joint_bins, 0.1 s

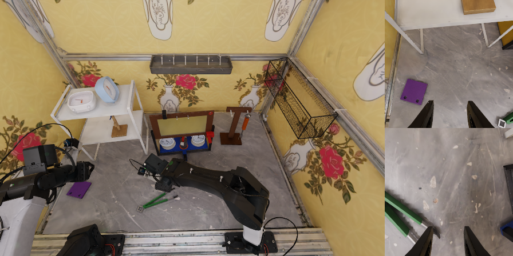R joints 59 107 79 -41 6 -19, 236 56 79, 28 25 -93, 95 -24 22, 38. L joints 15 51 57 -58 9 11, 236 345 215, 62 0 -78, 2 -100 1, 44. Camera -63 -63 801, 65 -2 -76, -2 -100 1

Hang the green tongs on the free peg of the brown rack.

132 140 149 107 125 114 133 128 128 128 128 128 128 122
